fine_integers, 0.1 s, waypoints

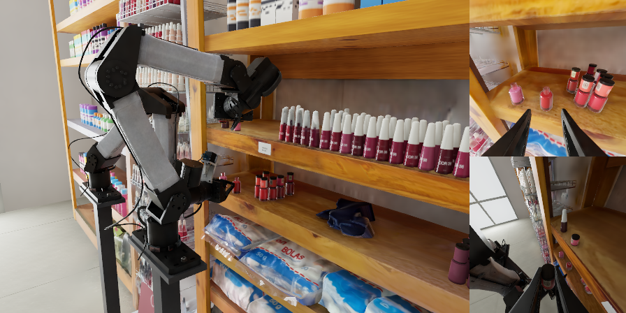R 264 -82 281, 28 92 -28, 94 -32 -13, 21. L 320 -9 45, 97 25 -6, 26 -97 0, 46. Camera -273 -844 379, 59 78 -23, 80 -60 0
26366,-8198,28078,-17131,-11010,-11632,2058,32041,-929,4501,-21465,-2810,-20284,4613

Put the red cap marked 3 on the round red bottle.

25972,-8079,28549,-17046,-11077,-11589,852,31831,-661,4241,-21561,-2385,-20121,4654
